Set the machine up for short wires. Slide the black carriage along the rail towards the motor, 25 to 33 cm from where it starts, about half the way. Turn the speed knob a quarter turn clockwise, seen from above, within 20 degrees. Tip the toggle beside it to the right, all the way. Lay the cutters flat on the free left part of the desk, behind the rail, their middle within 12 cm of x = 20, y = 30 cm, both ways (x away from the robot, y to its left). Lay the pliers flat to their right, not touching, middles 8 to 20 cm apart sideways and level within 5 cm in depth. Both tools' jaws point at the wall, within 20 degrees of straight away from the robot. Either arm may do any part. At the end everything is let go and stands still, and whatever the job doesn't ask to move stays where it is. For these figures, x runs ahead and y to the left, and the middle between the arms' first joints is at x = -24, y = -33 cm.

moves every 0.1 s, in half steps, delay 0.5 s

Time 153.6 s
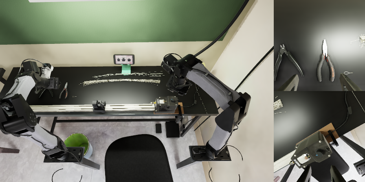C558 R552678364509599510586497450033 L367699392503588548600498497071

L500502494
L500502494
L500502494
L498500493
L500500494
L500500494
L500502494
L500502494
L500502494
L500502494
L500500494
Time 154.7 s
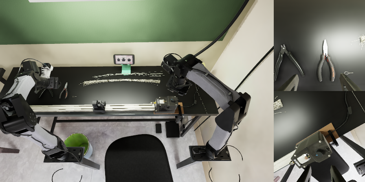C558 R552678364509599510586497450034 L367699392503588548600498498071

done
